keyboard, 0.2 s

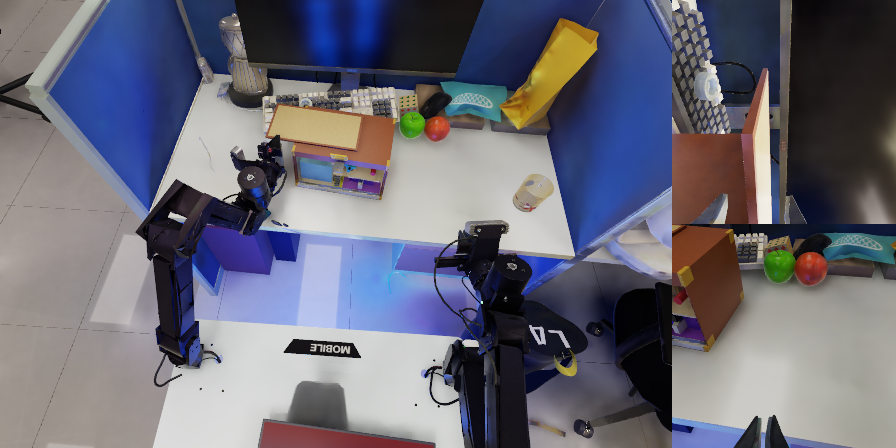R 296 712 364, -7 34 94, 100 2 7, 2. L -141 750 655, 17 -1 99, -2 -100 -1, 30. Camera 908, 2 88 48, 100 -2 0

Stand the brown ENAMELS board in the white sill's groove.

R> x1 L> d4 f1 w17 x1
